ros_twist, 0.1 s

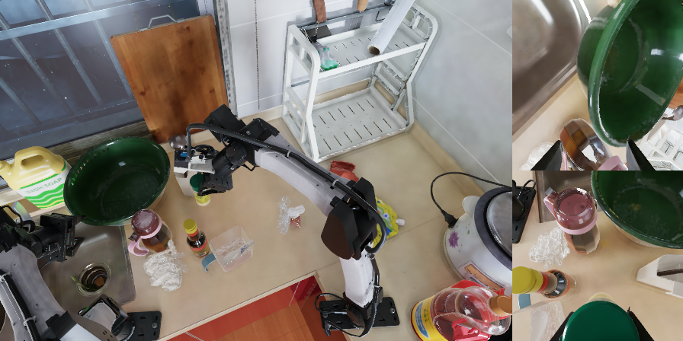R 289 82 216, -6 66 -75, 99 10 1, 40. L 212 390 166, 62 -16 -77, 75 -18 64, 50. Camera -112 -47 875, 55 -2 -83, -5 -100 -1

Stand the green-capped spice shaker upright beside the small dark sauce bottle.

right_twist: {linear: {x: -0.017, y: 0.007, z: -0.152}, angular: {x: -0.05, y: 0.04, z: 0.06}}
right_gripper: {position: 0.036}
left_twist: {linear: {x: 0.000, y: 0.000, z: 0.000}, angular: {x: 0.00, y: 0.00, z: 0.00}}
left_gripper: {position: 0.050}
